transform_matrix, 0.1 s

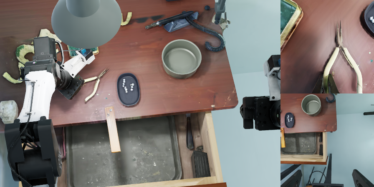R 277 -261 297, 43 8 -90, -3 -99 -10, 88. L 514 172 22, 26 -37 -89, -78 -63 4, 10. Camera 3 42 1119, 38 -4 -92, -11 -99 0
right matrix: 0.902 -0.030 0.431 0.277 -0.068 -0.995 0.075 -0.261 0.426 -0.097 -0.899 0.297; gripper: 0.088
left matrix: 0.575 -0.777 0.258 0.514 -0.684 -0.629 -0.370 0.172 0.450 0.036 -0.892 0.022; gripper: 0.010

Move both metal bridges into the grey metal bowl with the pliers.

right matrix: 0.903 -0.065 0.424 0.289 -0.163 -0.966 0.199 -0.231 0.397 -0.249 -0.883 0.284; gripper: 0.081
left matrix: 0.629 -0.723 0.287 0.505 -0.647 -0.691 -0.323 0.172 0.432 0.018 -0.902 0.075; gripper: 0.000
